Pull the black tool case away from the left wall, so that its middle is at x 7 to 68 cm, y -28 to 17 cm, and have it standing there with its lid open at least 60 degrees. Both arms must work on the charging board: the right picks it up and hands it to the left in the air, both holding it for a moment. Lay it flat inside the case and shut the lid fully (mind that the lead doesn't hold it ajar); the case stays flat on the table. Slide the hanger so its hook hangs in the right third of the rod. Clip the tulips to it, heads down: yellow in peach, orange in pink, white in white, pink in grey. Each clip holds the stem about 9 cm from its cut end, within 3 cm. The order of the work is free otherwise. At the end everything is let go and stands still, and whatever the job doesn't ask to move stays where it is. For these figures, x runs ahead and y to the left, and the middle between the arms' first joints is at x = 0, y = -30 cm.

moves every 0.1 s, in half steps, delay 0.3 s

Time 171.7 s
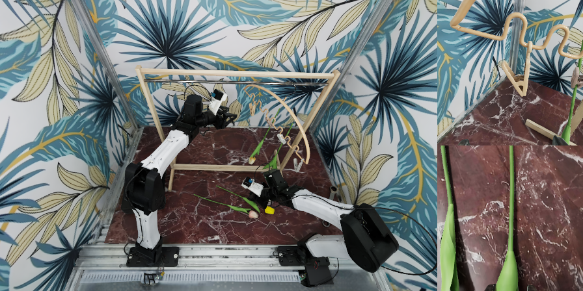C552 R545707341444579526543501590021 L523629402585516549551487415057

hold
R498496501
hold
hold
hold
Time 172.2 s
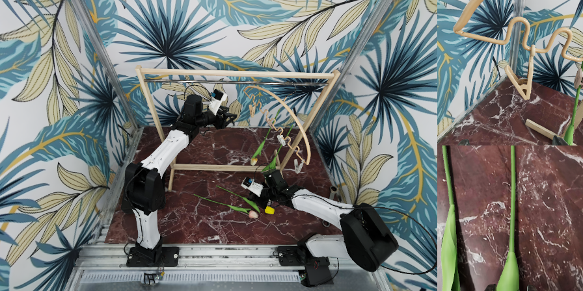C552 R545707341444579525543502590021 L523629402585516549551487415057

hold
hold
hold
hold
hold
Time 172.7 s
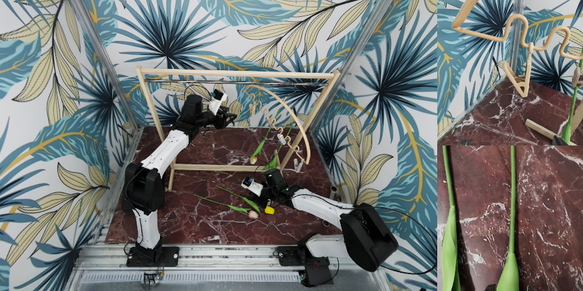C552 R545707341444579525543502590021 L523629402585516549551487415057

hold
hold
hold
hold
hold
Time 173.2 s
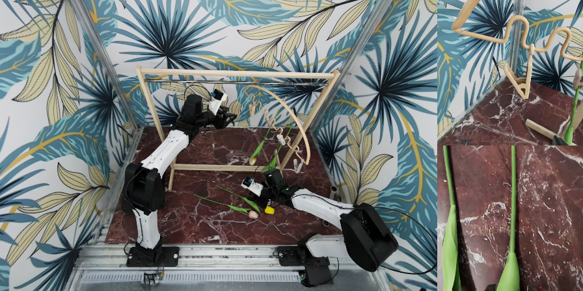C552 R545707341444579525543502590021 L523629402585516549551487415057

hold
hold
hold
hold
hold
